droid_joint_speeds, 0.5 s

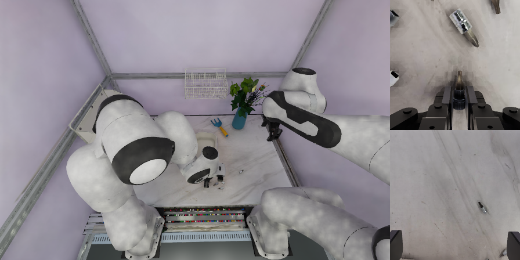R joints 1 -40 -1 -153 -1 113 46, 335 -308 319, 1 0 -100, -100 1 -1, 85. L joints -55 10 -2 -159 1 170 -6, 202 -17 26, 0 -1 -100, -99 12 0, 11. Camera -117 53 893, 63 -1 -77, -1 -100 0

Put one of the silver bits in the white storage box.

[0.00, 0.00, 0.00, 0.00, 0.00, 0.00, 0.00, 0.00, 0.12, -0.47, 0.13, 0.25, -0.01, -0.73, 0.85, 1.00]
